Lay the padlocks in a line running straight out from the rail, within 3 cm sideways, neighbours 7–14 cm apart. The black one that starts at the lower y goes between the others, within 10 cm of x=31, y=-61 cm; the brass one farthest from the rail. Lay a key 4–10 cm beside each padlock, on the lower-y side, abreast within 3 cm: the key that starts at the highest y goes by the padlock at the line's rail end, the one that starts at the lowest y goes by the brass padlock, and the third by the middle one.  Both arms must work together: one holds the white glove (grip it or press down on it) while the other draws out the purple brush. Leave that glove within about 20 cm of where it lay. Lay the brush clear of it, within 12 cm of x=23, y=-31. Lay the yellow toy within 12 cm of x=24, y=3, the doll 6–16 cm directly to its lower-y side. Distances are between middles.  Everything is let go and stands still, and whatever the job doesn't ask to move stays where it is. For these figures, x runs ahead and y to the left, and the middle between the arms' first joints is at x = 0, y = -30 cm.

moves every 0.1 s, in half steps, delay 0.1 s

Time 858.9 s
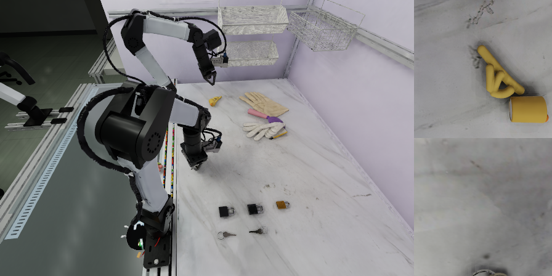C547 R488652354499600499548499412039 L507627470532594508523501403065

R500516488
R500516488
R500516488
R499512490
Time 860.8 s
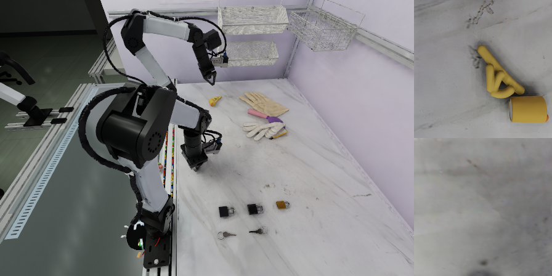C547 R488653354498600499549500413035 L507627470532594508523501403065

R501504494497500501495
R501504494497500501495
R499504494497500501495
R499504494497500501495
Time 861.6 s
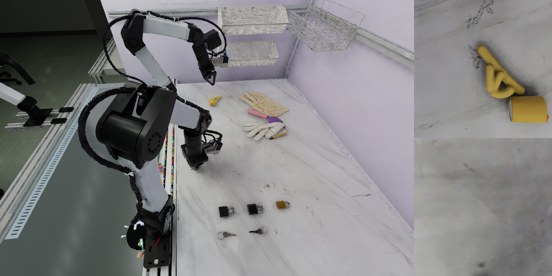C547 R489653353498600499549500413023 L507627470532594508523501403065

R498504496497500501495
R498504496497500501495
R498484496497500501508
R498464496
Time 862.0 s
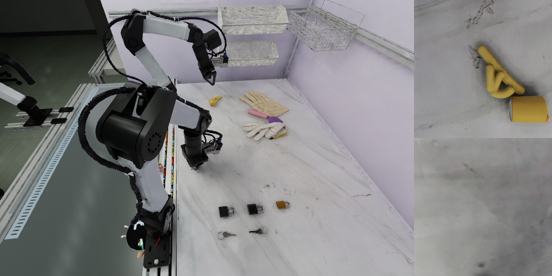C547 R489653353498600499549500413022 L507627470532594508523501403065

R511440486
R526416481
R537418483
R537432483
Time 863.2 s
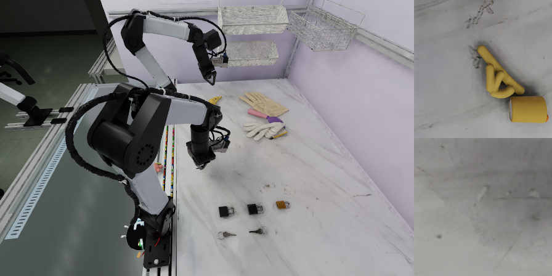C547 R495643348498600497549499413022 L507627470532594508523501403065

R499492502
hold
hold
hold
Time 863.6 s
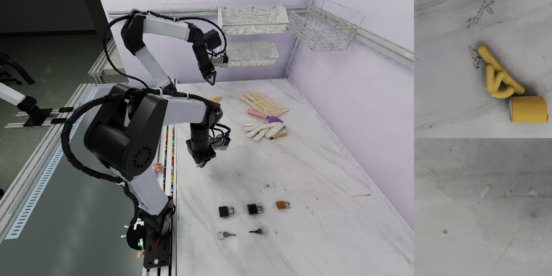C547 R495642349498600498549499413022 L507627470532594508523501403065

hold
R520500487500502500500
R541498472500504500500
R578498443500510500500
R604494424500512500500
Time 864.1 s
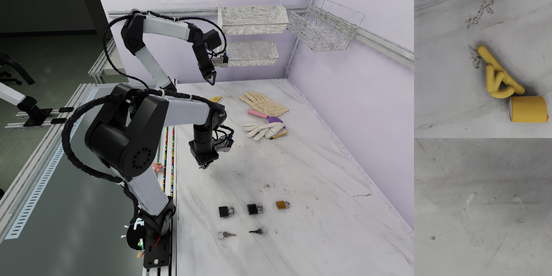C547 R499642346498600498547499412022 L507627470532594508523501403065

R619492412500514500500
R624492412500512500500
R622500411499510502500
R618506409498510503500
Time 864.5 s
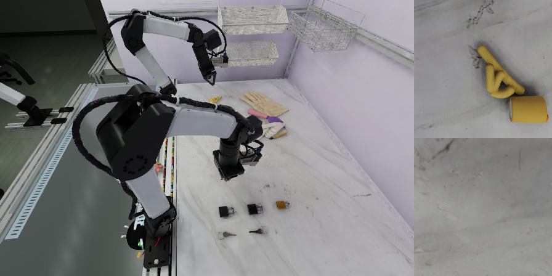C547 R519639332500600500533500406022 L507627470532594508523501403065

R617506408500512504500
R618504409500512504500
R619506412500514504500
R616508412500514507500
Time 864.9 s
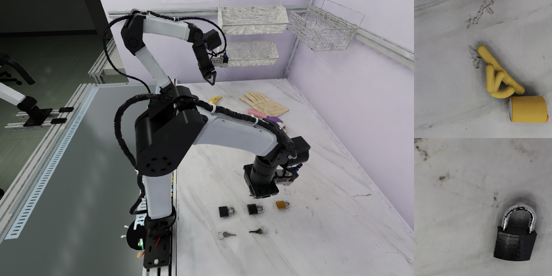C547 R541638316501600499521499402022 L507627470532594508523501403065

R612522412500512507500
R610534411500512507500
R576562432502506508500
R548586454501502510500
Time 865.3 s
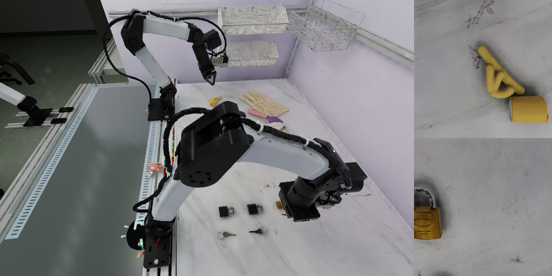C547 R562639301502600499511499401022 L507627470532594508523501403065

R514582481502498508500
R510570495
R509544501
R502534504
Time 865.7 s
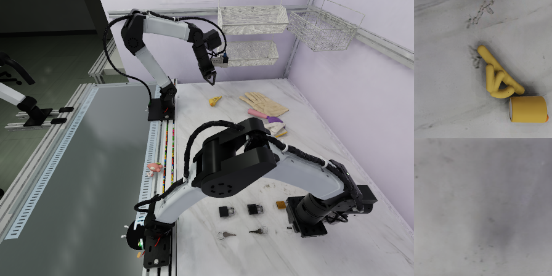C547 R566648296498600499511499401022 L507627470532594508523501403065

R496532502
R493530503
R493530503
R491532504501500506500
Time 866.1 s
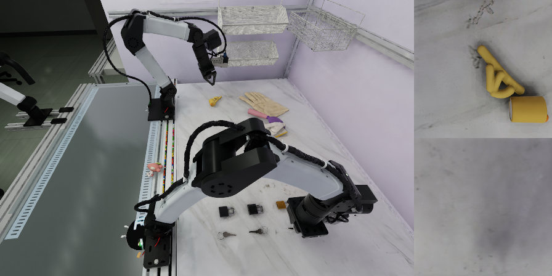C547 R567649296500600499511499401022 L507627470532594508523501403065

R491528504501500506517
R493520503501500506517
R501506503502500501511
hold
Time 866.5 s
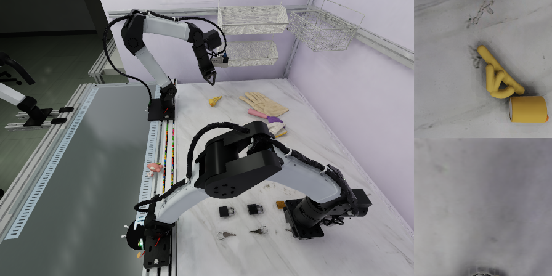C547 R565653296496600499511499401038 L507627470532594508523501403065

R503496502
R502496501
R502496501
hold
hold
R501496498
R501496498
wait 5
R503496499
R503496499
hold
R502470501 L510502495500504500486
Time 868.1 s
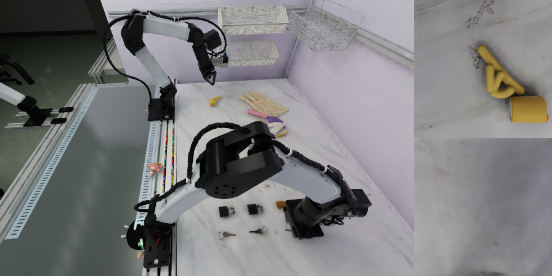C547 R565653296497600499511500401039 L507627470532594508523501403065

R503442502 L519504488500506500486
R500414538501500498495 L540510478499514497492
R491396570502502497495 L559510471499520494500
R479410619505502496495 L577510463499530490500
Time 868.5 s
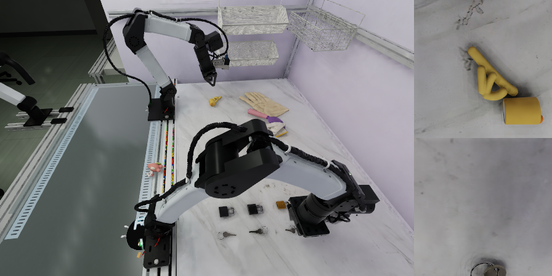C547 R567647298498600499511500401036 L509629468531595506518500402051

R470434653507502497495 L590508458500536486500
R468464667508506498495 L601502452498544480500
R471484666508510498495 L605500450498550477500
R477488660510514495495 L605500450496554476500
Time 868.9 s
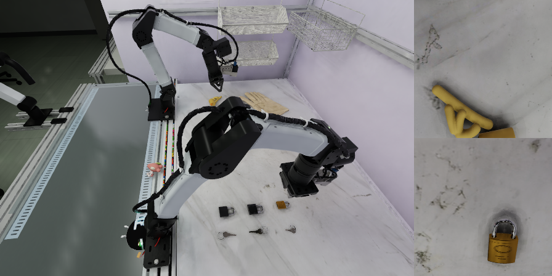C547 R565637322501600502517502401029 L519633461532595500501500400051

R484492660510514492495 L604500447496556476500
R486498661511514493495 L604500443495558478500
R491506664511514493495 L604500440495560478500
R491516664510514495495 L605500438493558477500
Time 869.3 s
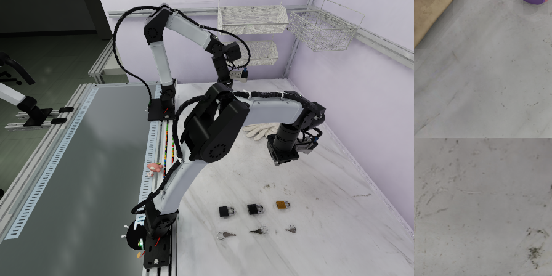C547 R561634349506600507517506402022 L533636454536593489475499403051

R491518664508516495495 L602502439492556479500
R491516662508514495495 L591502441493546481500
R487514657505514496495 L582500445495540482500
R485514618500514500495 L562496454495530485500
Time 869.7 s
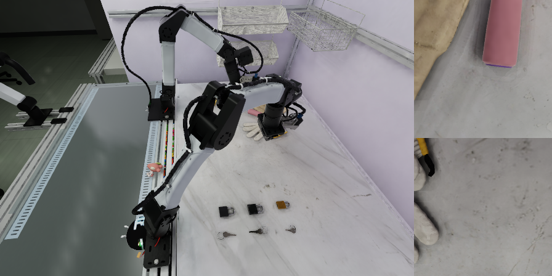C547 R559634378511598514517512402015 L546639447537590479453499412051

R488516582496514502500 L548494464496522488500
R490520527492514505500 L532492475494514491500
R493522496490512505500 L523492482495510492500
R494522480488510504500 L517492485494508494500
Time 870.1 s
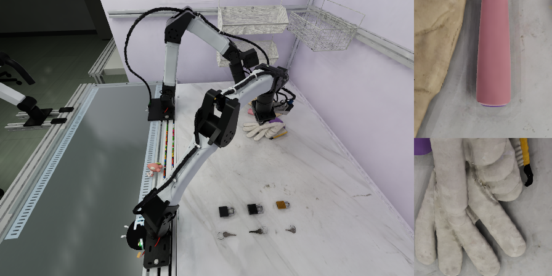C547 R557634395513598518516516403012 L552639443538589476446501416051

R501520484491508504500 L514492485494506494500
R503518488492506502500 L514492485494506494500
R504518490494506501500 L514492485494506494500
R504516493496506500500 L513494487496506495500
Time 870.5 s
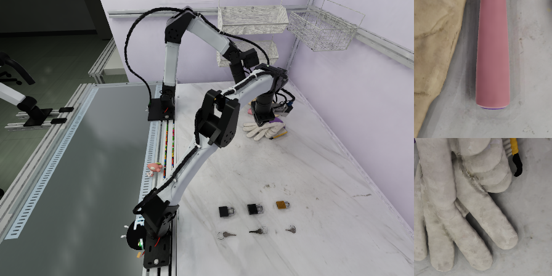C547 R556634394511598515514514402012 L552639443539589475445501417051

R503514495 L511496490497504498500
R504510498 L506498494
R504506500
R503504502
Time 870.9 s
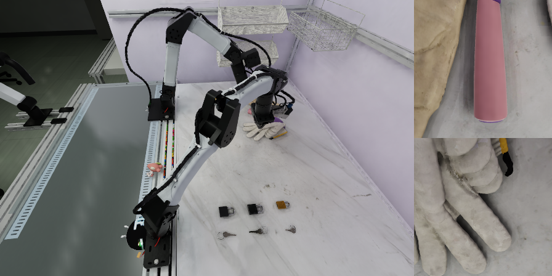C547 R556636393511599513512511401012 L554638441540588472443500418051

R503502502
hold
hold
hold
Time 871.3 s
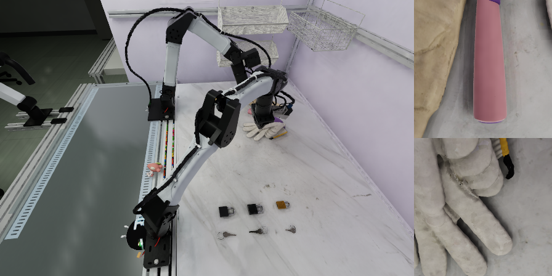C547 R557637393512598513512512401012 L554638441540587472443500418051

hold
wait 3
R515522510501498498500 L515522483500498500500
R529546521505498496500 L533542466500496500500
R535570524506500494500 L549570455500494500500
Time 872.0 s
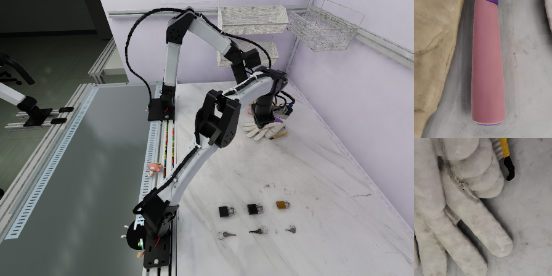C547 R558638393512598513511512401012 L555640440539588472442499419051

R532582525507498493500 L561584460502490497500
R522562518507498493500 L557564481503488492500
R519538519507498493500 L548542495504488490500
R516514520508496491500 L539510506502490489500
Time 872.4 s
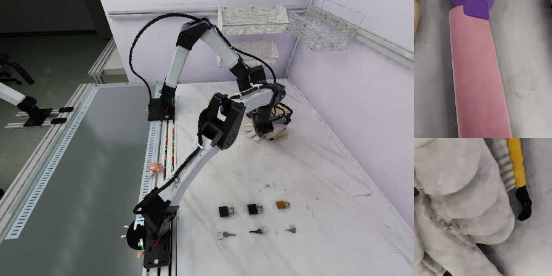C547 R560650394512598513510512401012 L560653432536589471442497419051

R515510517507496493500 L524508508504492493500
R508516510505496496500 L512506507504492498500
R506520509 L508506510504494498500
R503520507 L506506509504494498500
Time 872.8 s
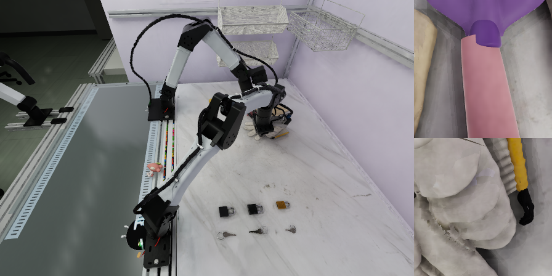C547 R562651396515598516511514402012 L563653432539587471443498418051

R504518505 L506506509504494498500
R502518504 L505506508
R501520503 L501506506
R501520503 L498506503
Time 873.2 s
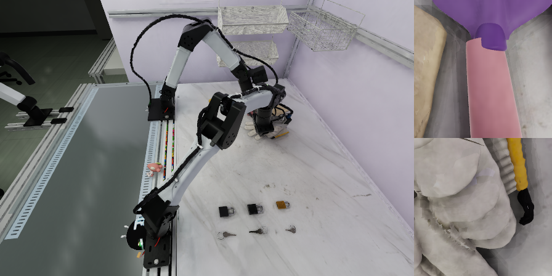C547 R562651396516597516511515402012 L564653432541587473445500417051

R501520503 L496506502
R501520503 L494506501
R501520503 L493506500
R501518503 L493506500
R501520503 L493506500
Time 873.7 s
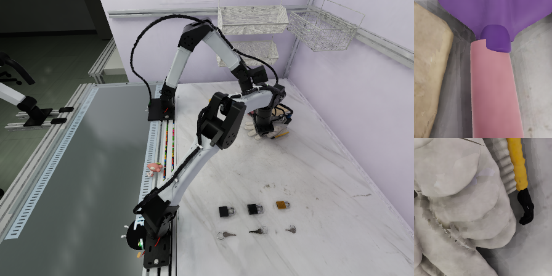C547 R562651396516597517511515402012 L565653433542587474446501416051

R501520503 L493506500
R501520503 L493506500
R499520502 L493506500
R499520502 L493506500500502504466
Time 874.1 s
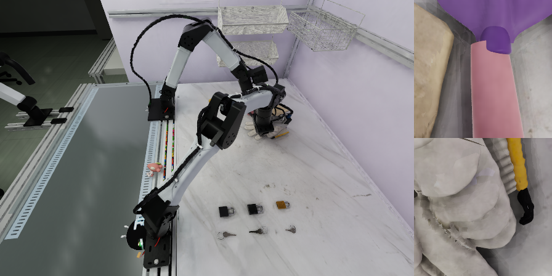C547 R562651396516597517511515402012 L565653433542587474446501416051

R499520502 L493506500500502504466
R499520502 L492504502501500503482
R499520502 L492504502500500504490
R499520502 L492504502500500504490
